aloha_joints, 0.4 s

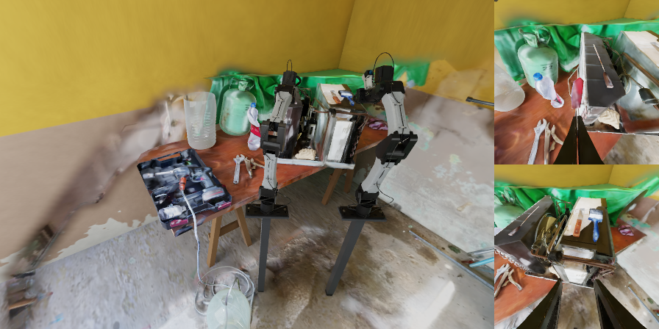R joints -1 80 116 -65 -6 -3, 347 -219 466, 87 9 -48, 10 -100 0, 46. L joints -16 88 110 -50 -14 -6, 422 152 427, 89 0 -46, -1 -100 -2, 3. Camera -818 308 874, 82 2 -58, 3 -100 1
[-0.277, 1.539, 1.914, -0.867, -0.242, -0.108, 0.03, -0.019, 1.398, 2.030, -1.139, -0.103, -0.054, 0.50]

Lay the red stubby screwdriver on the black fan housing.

[-0.331, 1.850, 2.271, -0.980, -0.241, -0.140, 0.00, -0.019, 1.398, 2.030, -1.139, -0.103, -0.054, 0.50]
